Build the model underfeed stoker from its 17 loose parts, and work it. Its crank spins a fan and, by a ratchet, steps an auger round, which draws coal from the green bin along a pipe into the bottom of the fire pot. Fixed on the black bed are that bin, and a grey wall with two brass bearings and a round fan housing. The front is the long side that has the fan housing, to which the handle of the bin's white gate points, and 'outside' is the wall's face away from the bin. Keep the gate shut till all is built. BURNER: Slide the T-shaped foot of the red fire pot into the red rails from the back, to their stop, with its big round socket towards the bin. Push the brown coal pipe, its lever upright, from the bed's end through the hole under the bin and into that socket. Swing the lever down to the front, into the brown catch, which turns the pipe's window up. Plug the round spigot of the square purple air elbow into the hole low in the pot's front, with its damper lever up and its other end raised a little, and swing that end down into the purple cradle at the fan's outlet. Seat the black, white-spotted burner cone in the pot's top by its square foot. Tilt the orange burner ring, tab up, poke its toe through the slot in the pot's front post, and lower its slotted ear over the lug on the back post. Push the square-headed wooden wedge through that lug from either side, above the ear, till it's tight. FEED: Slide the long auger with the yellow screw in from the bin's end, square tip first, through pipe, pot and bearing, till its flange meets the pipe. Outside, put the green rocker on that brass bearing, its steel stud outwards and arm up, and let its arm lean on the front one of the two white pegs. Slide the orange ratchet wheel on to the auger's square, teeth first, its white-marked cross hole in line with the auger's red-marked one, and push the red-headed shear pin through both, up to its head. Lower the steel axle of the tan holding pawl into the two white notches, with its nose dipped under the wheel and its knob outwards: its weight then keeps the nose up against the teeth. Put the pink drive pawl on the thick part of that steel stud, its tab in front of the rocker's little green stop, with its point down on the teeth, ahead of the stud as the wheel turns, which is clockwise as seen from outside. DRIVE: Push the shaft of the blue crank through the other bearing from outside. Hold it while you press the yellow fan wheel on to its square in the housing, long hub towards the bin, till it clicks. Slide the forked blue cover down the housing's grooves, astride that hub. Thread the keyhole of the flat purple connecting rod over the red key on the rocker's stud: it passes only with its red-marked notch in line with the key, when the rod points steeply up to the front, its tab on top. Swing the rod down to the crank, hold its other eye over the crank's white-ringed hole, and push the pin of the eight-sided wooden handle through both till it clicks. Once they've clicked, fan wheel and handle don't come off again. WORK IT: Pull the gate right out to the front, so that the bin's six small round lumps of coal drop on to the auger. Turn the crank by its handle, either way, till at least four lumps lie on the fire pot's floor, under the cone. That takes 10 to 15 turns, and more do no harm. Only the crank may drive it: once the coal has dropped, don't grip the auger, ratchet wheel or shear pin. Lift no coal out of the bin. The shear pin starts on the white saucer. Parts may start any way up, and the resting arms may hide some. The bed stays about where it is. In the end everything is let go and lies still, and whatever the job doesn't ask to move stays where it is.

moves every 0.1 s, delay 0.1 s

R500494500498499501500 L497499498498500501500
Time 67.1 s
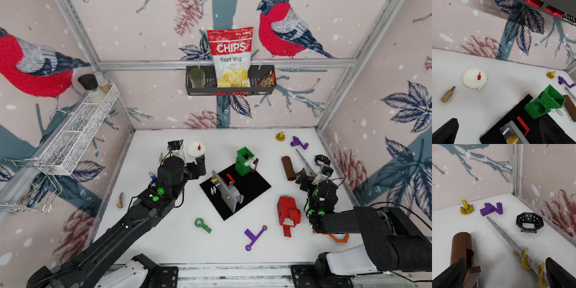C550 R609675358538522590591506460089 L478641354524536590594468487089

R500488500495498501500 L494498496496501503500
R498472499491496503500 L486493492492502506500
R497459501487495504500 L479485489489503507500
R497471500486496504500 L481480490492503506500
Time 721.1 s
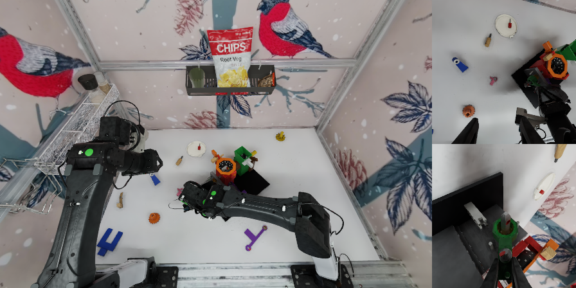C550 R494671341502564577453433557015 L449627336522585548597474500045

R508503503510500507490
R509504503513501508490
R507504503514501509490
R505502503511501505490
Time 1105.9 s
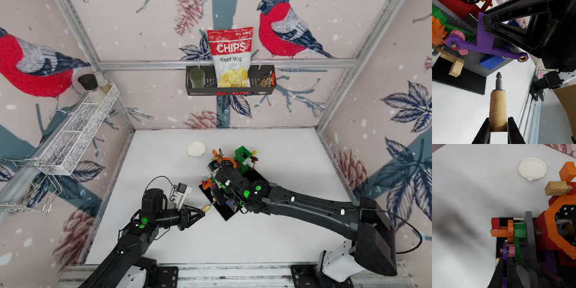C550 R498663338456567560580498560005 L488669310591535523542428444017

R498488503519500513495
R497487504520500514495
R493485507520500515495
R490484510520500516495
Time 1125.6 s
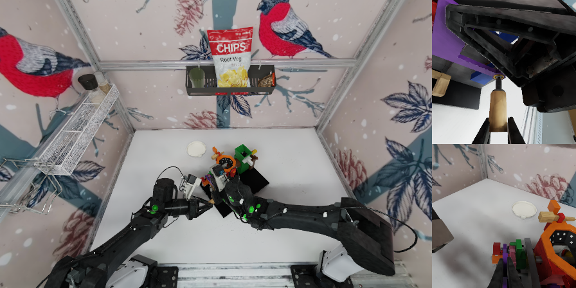C550 R494659344447534578582497557005 L495669317592536519539430441017

L506500505
L508500506
L507500506
L507500506
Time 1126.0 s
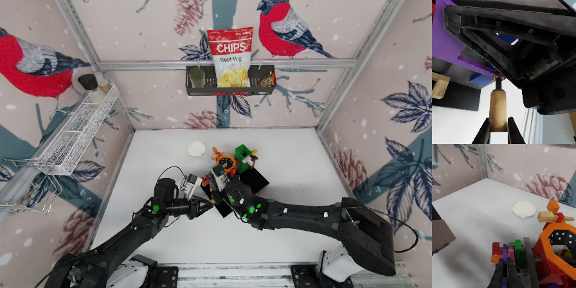C550 R494659344448534578582497557005 L496669317592536519539430441017

L505500505
L505500504
L504499504
L504500504
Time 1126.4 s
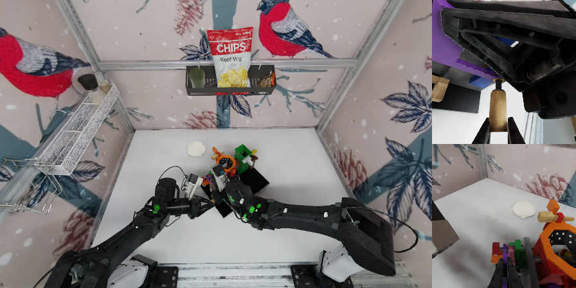C550 R494660344448534578582497557005 L496669318592535519539430440017

L503500504
L503500504
L503499504
L503499504
L503500503
L503500504
L503500504
L503500504
L503500504
L504499504
L505499504
L505500504
L506500505
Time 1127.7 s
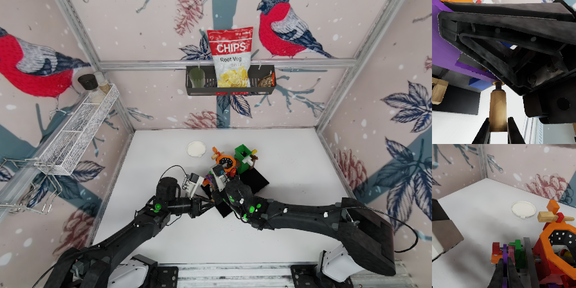C550 R494659344448534578582497557005 L497669319592535519539430440017

L507500505
L508500506
L507500506
L506500505
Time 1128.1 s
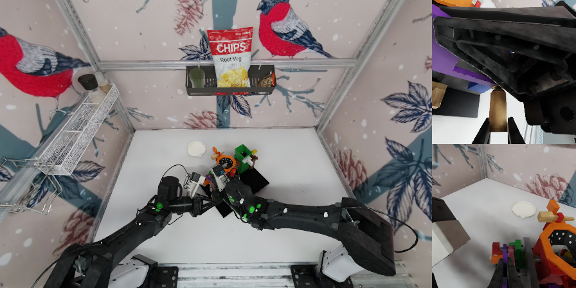C550 R494659344448534578582497557005 L499669320592535519539430441017

L504500503
L503500502
L502500502
L502500502
L502500502
L502500502
L502500502
L502500502
L502500502
L502500502
L502500502
L502500502
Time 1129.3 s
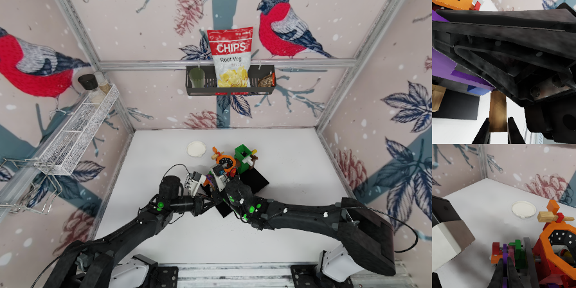C550 R494659344448534578582497557005 L499669320592535519539429441017

L502500502
R500500500500500500514 L502500502
R500500500500500500505 L503500502
L503500503
R501496499 L500500506501497501490
R501494499 L498499509502496501490
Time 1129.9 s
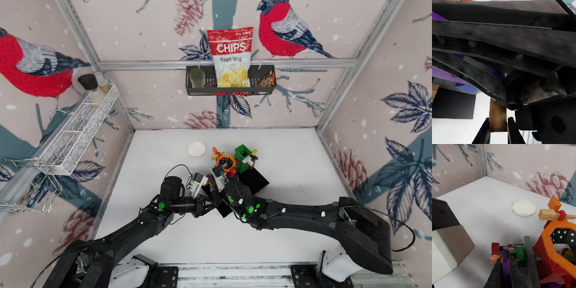C550 R494661344448535578582496557010 L501669318592535515537429441017

R501494499 L498499509502496501490
R501494499 L498499509502496501490
R501494499 L498499509502496501490
R501495499 L498499509502496501490
R501495499 L498499509502496501490
R501495499 L498499509502496501490
R501495499 L498499509502496501490
R501495499 L499498508502497501490
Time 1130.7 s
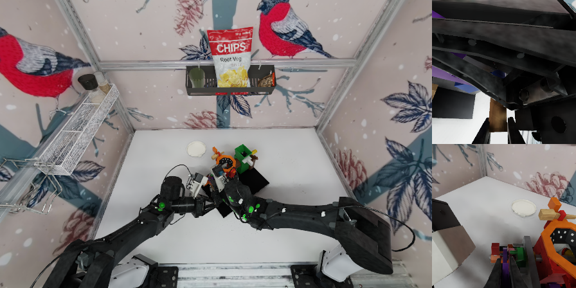C550 R494661344448535578582496557010 L501669318592535515537428441017

R501495499 L499498508502497501490
R501495499 L499498508502497501490
R501496499 L499498508503497501490
R501498499 L499498508503497501490
L499498508503497501490
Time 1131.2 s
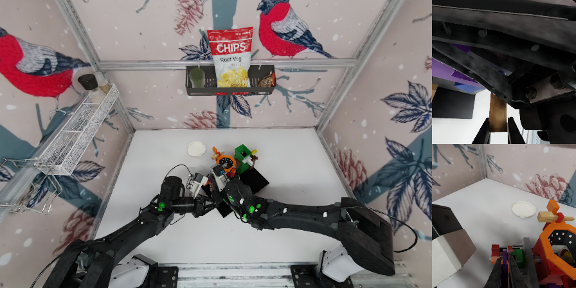C550 R494659344448534578583497556010 L501669318592535515537428441017

L499498508503497501490
R500502500 L499498508503497501490
R500502500 L499498508502497501490
L499498508502497501490
L499498508503497501490
L499498508503497501490
L499498508503497501490
L499498508503497501490
R501501497 L498498507503497501490
R503500495 L497498507503497501490
R507498490 L495498506503497501490
R509494488 L494499505503497501490
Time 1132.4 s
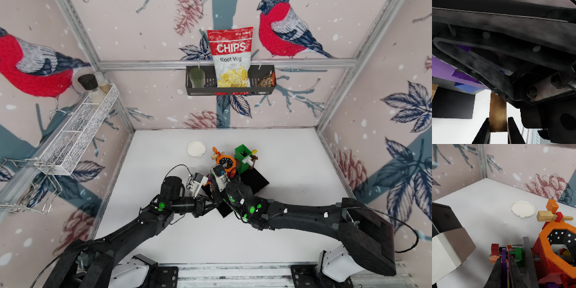C550 R495660344448534578583497556010 L501669318592535515537428441017

R508494489 L494499504503497501490
R506495488 L493499503503497501490
R505499489 L493499503503497501490
R505502488 L492499501502498501490
